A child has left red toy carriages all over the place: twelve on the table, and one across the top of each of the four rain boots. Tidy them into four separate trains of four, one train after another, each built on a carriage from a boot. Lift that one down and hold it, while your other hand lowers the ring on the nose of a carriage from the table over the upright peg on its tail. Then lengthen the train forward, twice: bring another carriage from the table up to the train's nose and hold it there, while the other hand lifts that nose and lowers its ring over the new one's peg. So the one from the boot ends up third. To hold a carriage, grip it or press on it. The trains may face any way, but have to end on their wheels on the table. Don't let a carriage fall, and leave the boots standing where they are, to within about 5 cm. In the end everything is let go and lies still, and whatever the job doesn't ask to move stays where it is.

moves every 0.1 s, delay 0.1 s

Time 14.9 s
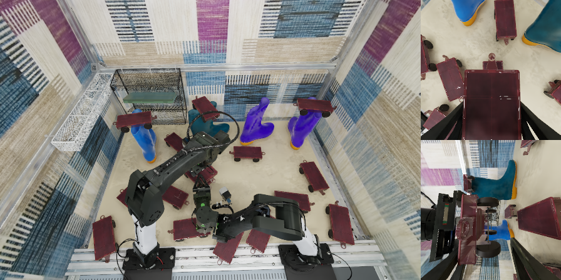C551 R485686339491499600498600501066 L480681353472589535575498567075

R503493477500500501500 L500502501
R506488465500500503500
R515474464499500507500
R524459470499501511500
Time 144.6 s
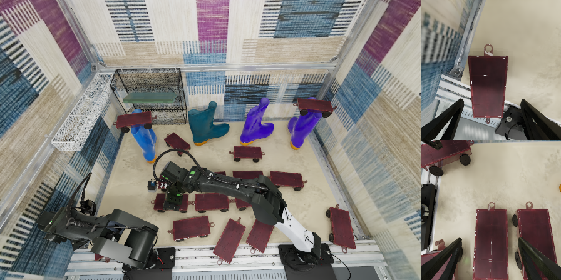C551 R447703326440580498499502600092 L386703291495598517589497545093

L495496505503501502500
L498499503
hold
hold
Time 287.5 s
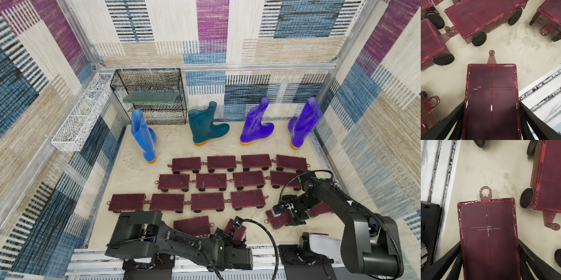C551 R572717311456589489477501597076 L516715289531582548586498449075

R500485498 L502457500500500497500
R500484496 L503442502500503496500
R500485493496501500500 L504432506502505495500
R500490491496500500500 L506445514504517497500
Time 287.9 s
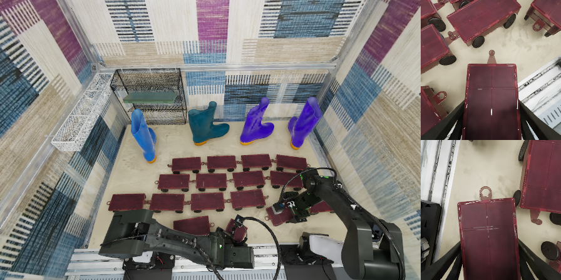C551 R572712313457590492477498597076 L517707288532584544585495448075

R500495491496500500500 L508463519505529500500
R500498492496500500500 L513483523506542503500
R500499493496500500500 L520493522506552502500
R500500495497500500500 L527493518507559499500
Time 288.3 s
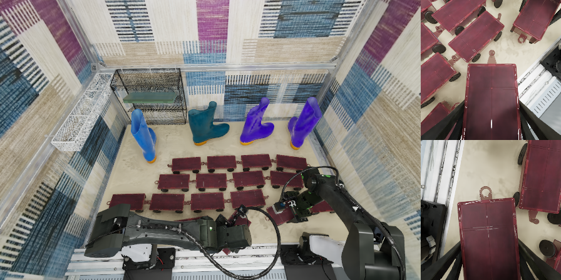C551 R572710312457590491477499597076 L518700294540586533570495429075

R500500495497500500500 L532488515507562494500
R500500496 L533497509507553492500
R501500497 L531509505507544492500
R501501498 L528518500506530491500
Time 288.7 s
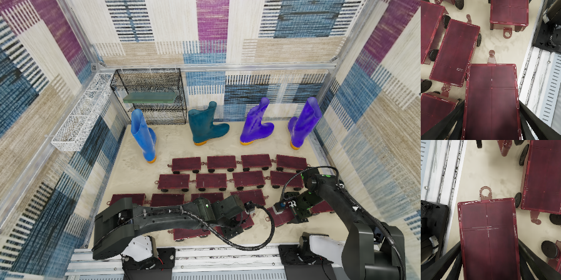C551 R572710311456589489477501597076 L522704302548587510530494405075

L524523499506519491500
L519519501506510491500
L519512505506505491500
L516504505505502493500
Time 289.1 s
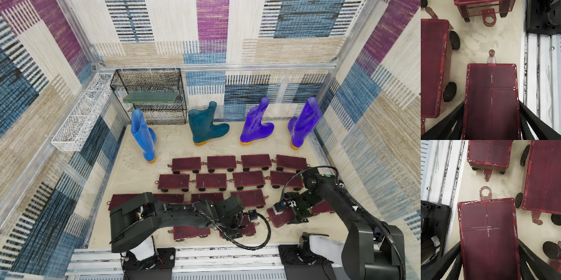C551 R572710310456589488477502597076 L527715300552585501510494401075

L509503504503501496500
L503502503
L500502502
L500503502
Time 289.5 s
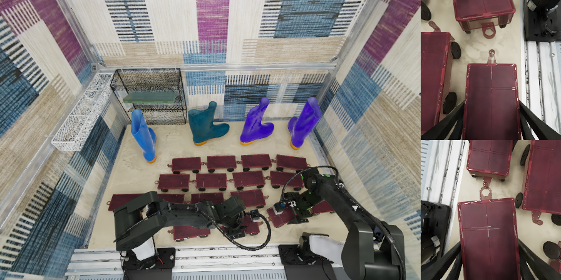C551 R572710310456589488477502597076 L530715301557582501509496400075

R500500500 L500503502
R497500499 L499503502
R494501498 L499503501
R490501497 L498503501
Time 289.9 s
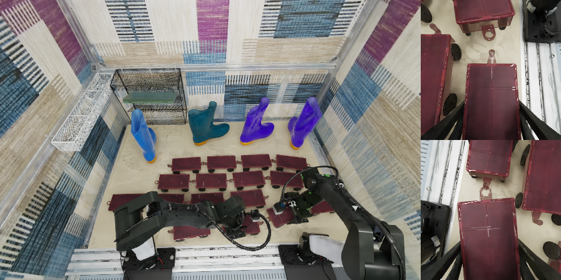C551 R572710310456589488477502597076 L530715301558582501508496400075

R487502496501500500500 L497503501
R489504497 L497503501
R491506497 L497503501
R495506499 L498503500
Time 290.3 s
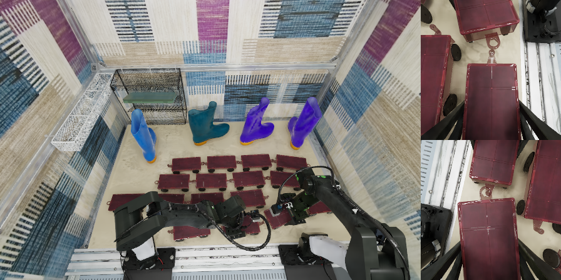C551 R569710309457590487474502597076 L530715301558582501508496400075

R496504500 L498503500
R498503501 L498503500
R498502501 L498503500
R498502500 L498503500
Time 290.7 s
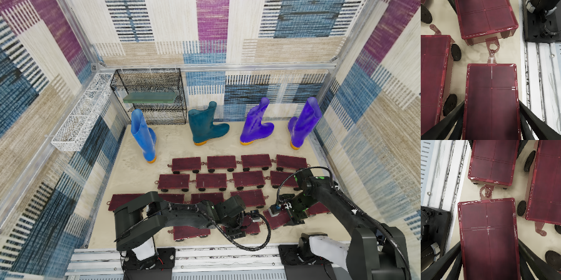C551 R568711309458590487475502597076 L530715301558582501508496400075

R498502500 L498503500
R498502500 L498502500
L498503500
L498503500
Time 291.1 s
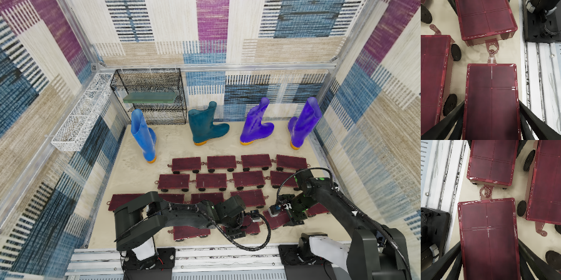C551 R568712309457590488476502597076 L530715301558582501508496400075

L498503500
L498503500
L498503500
L498503500
R500500501 L498502500
R501500501 L498503500
R501501503501499499500 L498503500
R502501504502499499500 L498503500
R502502504 L498502500
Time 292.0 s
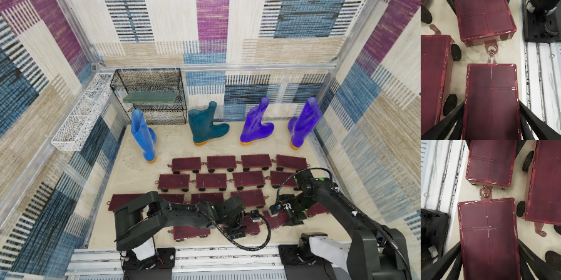C551 R568712309457589489477501597076 L530715301558582501508496400075

R503502503 L498502500
R503504501499500498500 L498502500
R503505500497500498500 L498503500
R503506498496500498500 L498502500
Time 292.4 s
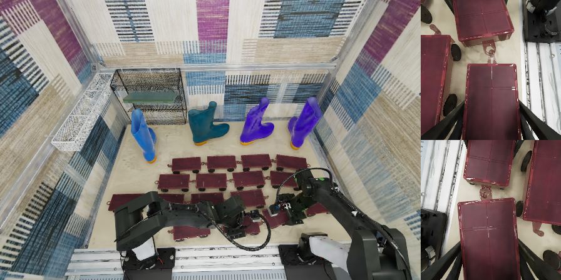C551 R568712310457590490477500597076 L530715301558582501508496400075

R503506498495500498500 L498502500
R503506498496499498500 L498502500
R503506497495499498500 L498502500
R503506497496499498500 L498502500
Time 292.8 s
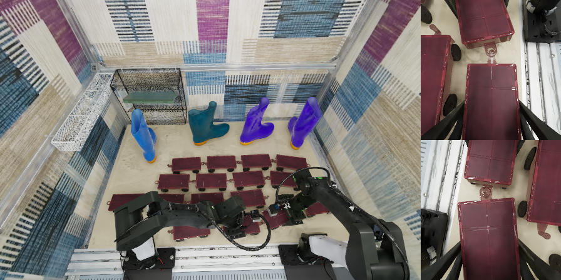C551 R568713309457589486477504597076 L530715301558582501508496400075

R503506497495500498500 L498502500
R503506497495500498500 L498502500
R503507496494500498500 L498502500
R503507495494499498500 L498502500
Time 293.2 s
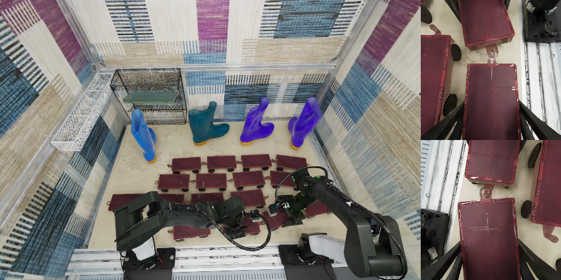C551 R568715309457589482477508597076 L530715301558582501508496400075

R503507494493499498500 L498502500
R503507493493499498500 L498502500
R503506492492499498500 L498502500
R503505492493499498500 L498502500
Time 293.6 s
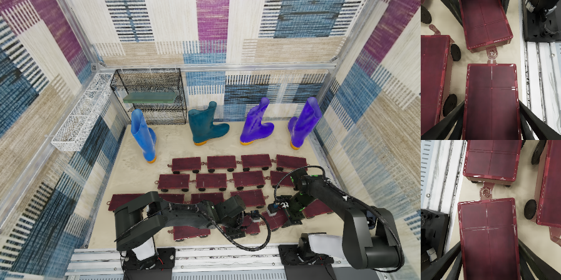C551 R568717308457588479477512597076 L530715301558582501507497400075

R503504491493499498500 L498502500
R500500500500500500500 L498502500
L498502500
L498502500
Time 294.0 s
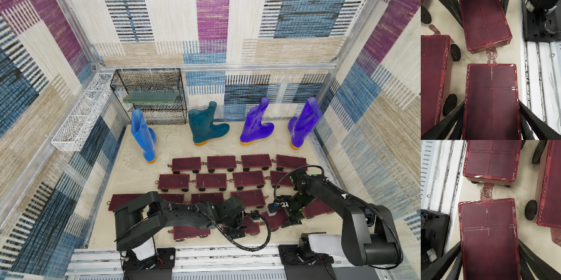C551 R567717308457587478477513596076 L530715301558582501507497400075

L498502500
L498502500
L498502500
R500500499499500500517 L498502500500499501519
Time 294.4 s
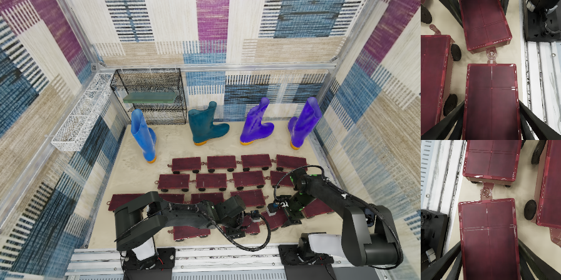C551 R567717309457587478477512596076 L530715301558582502507497400075

R500500499499500500517 L498502499500499501519
R500500499499500500512 L500498500500499500512
L508488502501500496500
L510485503501500494500
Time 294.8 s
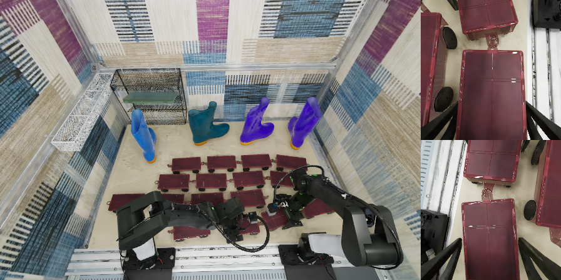C551 R567717309456587478477512596092 L527719301552585502509497400092

L510486502501501494500
L511483502501501494500
R500499499 L511480502502501493500
R500494499 L511472502502501493500
R500489500 L509467502502501493500
R500477502 L506459502501501495500
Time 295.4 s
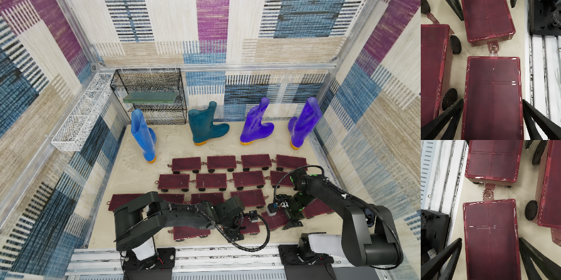C551 R567717308456587477477514596092 L528715302555583504509498400092

R500467505 L501455500500501497500
R500463504 L483463497498500507500
R500464499 L465475493497500517500
R501476495 L437494491494499532500
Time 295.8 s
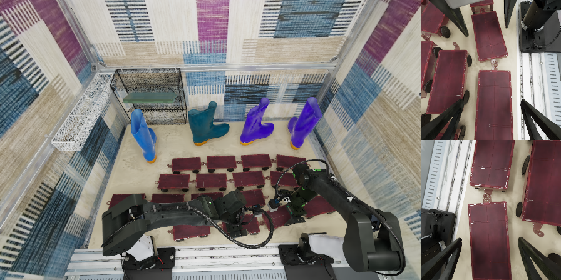C551 R567708310456588479477512597092 L529702302558581505509499400092

R501485495 L415509490493498542500
R501493496 L400515490493498549500
R500495499 L392514488493498551500
R500495502 L393507488493499550500
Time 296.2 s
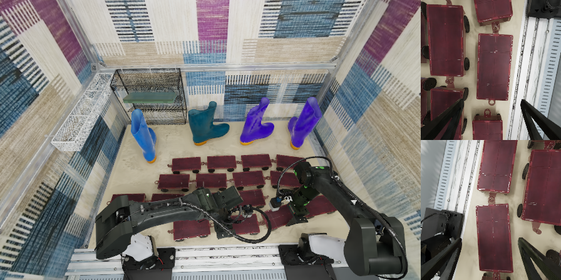C551 R567704308457587476477515596092 L511701301528596501514497401092

R500495503 L395501488493500549500
R500496503 L413498490494500540500
R500498503 L431496492495501532500
L455496494496502522500
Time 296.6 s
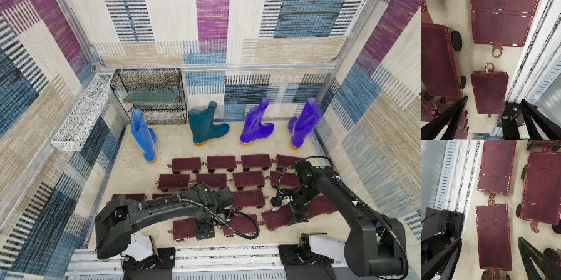C551 R567703309456587477477514596092 L487702299489599496518498402092

L470498495497502515500
L480499496497502510500
L484499497497502508500
L486500497497502508500
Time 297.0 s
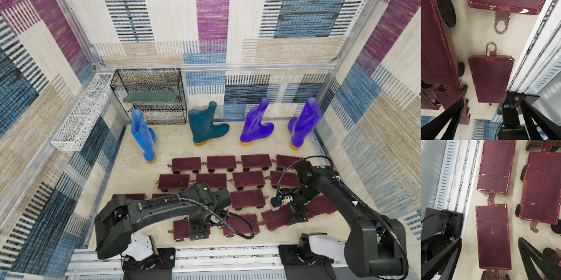C551 R567703309456587478477513596092 L481702299480598496518499402092

L486500497497502507500
L489500497498502506500
L492500498498501504500
L495500498
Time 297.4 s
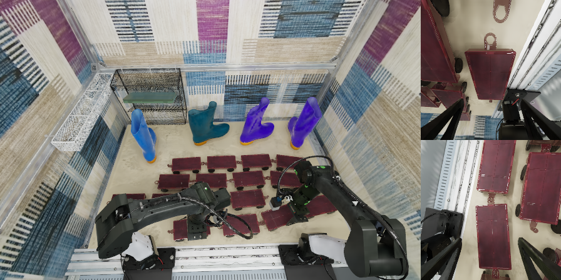C551 R567703309456587478477513596092 L478702298475597494516498401092

L498500499
hold
hold
hold
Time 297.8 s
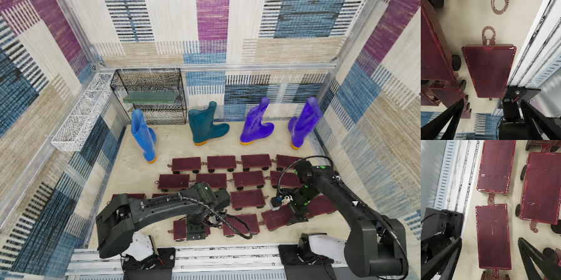C551 R567703309456587478477513596092 L477702298473596493516498401092

hold
L501503501
L500506502
L500510502
L500514502
L500519502
L501522502
L503524502
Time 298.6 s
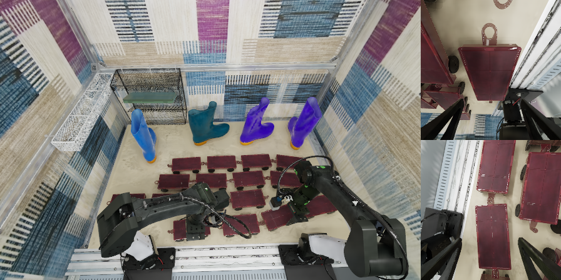C551 R567703309456587478477513596092 L476705298472596493516497401092

L504524502
L504524503502500498500
L504522503502500497500
L504518503502500497500
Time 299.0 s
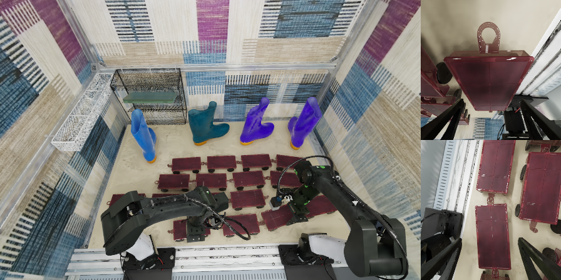C551 R567703309456587478477513596092 L476711298471595492516497401092

L504514503502500497500
L504509502
L503507502
L502505501
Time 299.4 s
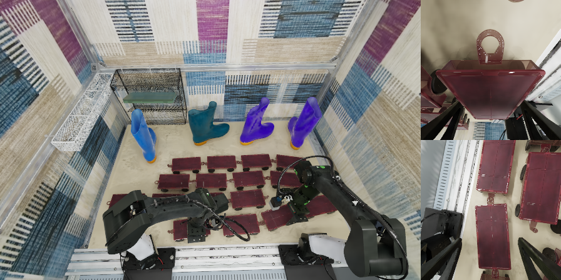C551 R567703309456587478477513596092 L477714298473596493516498401092

L501505500
L500504500
L500504500
L500503500500500500476
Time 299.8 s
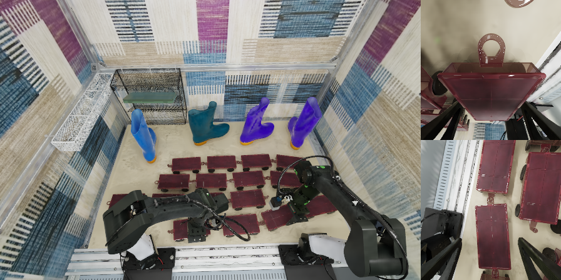C551 R567703309456587478477513596092 L477715298473596494516498401092

L500502500500500500476
L500501500500500500487
L500501500500500500494
L500501500500500500494
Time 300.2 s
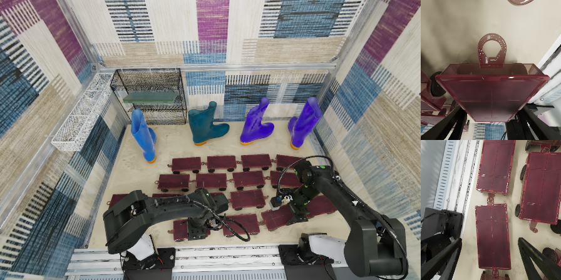C551 R567703309456587478477513596092 L477715298473596494516498401075

L500501500500500500494
L500501500500500500504
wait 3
L501497500
L501492500501500499500
L501478500
L501463500
L496448504
L490438507
L467449516501501500500
L447463524500502502500
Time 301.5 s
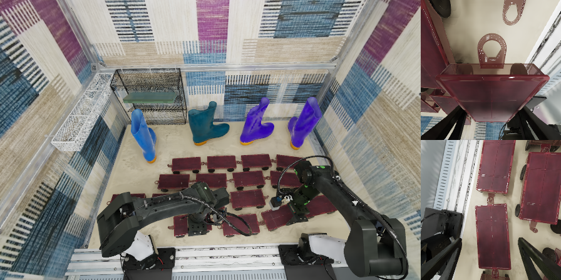C551 R567703309456587478477513596092 L479706300476597495517499401075

L431478531499504504500
L427488534498508505500
L428493534497511505500
L432494536498513504500
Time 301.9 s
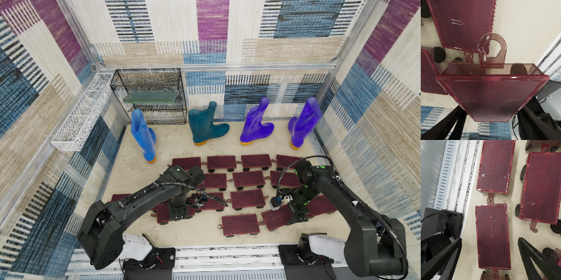C551 R567703309456587478477513596092 L458699313476597494523499403075

L435492539500515502500
L435492543501515501500
L435491546501515501500
L436490552502515501500
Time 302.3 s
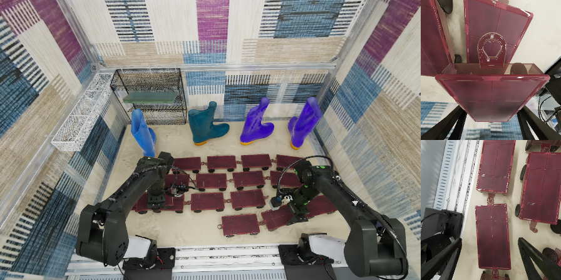C551 R567703309456587478477513596092 L435700324474596491521496402075

L436489555503515500500
L435488555504515500500
L435489554504514501500
L436490552504513501500
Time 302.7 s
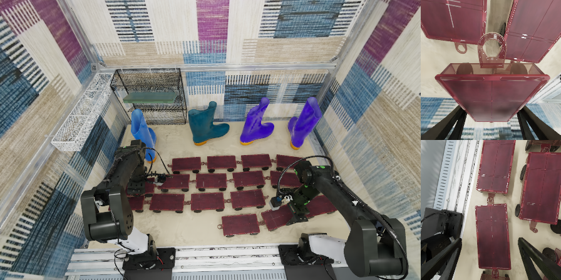C551 R567703309456587478477513596092 L416700337474596491516495401075

L450502543503511501500
L462513534503510501500
L481526521502508500500
L491531515503506500500
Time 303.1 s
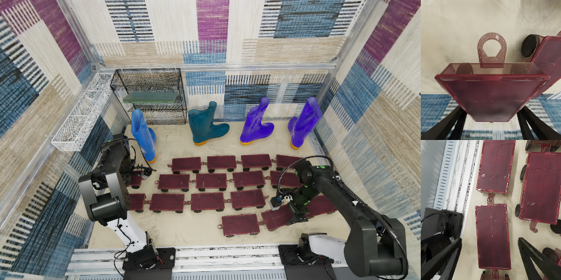C551 R567703309456587478477513596092 L397705350473596494508496400075

L497529510504503500500
L499524508504502500500
L498512510505501500500
L498503511505501500500
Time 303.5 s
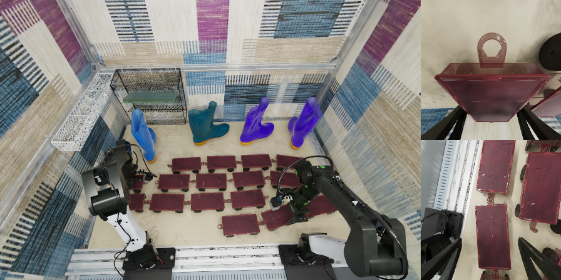C551 R567703309456587478477513596092 L396715351472596494505495400075

L499503508504501500500
L500502505
L501502504
L502502502
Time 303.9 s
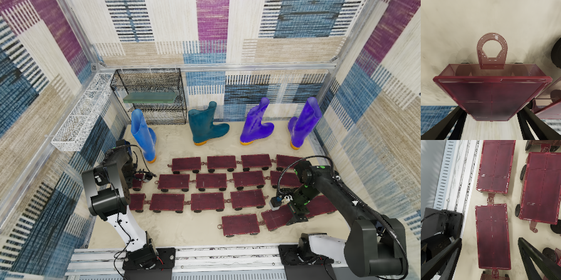C551 R567703309456587478477513596092 L395715353471596497504498400075

L502502501
L502502501
L502502501
L502502501
R492499499502501501500 L502502501500500498519
R485498498503502502500 L502502501500500498519
R465498495504504504500 L502499502501500498512
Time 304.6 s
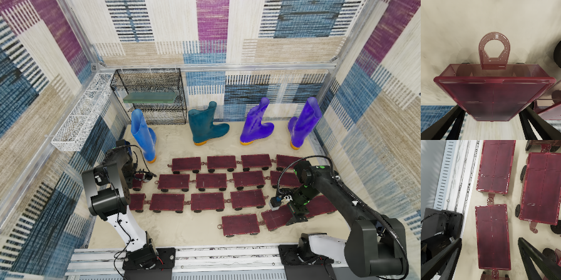C551 R566703309457587478476513596092 L395716353470595497504498400086

R449498491504507507500 L502495502
R436501488501510510500 L501485502
R432501491500515511500 L501477502502500499500
R427501495500518512500 L501463501503499499500
